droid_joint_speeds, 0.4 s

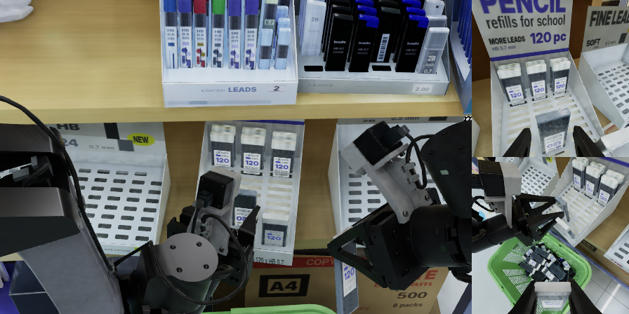R joints 54 34 36 -42 -1 18, 126 -119 167, 41 63 -66, 67 -70 -25, 32. L joints -73 106 23 71 -48 -11, 228 -4 88, 90 -42 -14, -42 -91 1, 44. Camera -251 9 717, 67 -1 -74, -1 -100 1

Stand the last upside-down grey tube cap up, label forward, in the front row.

[0.00, 0.00, 0.00, 0.00, 0.00, 0.00, 0.70, 0.06, 0.03, 0.05, 0.00, 0.08, 0.03, 0.53]
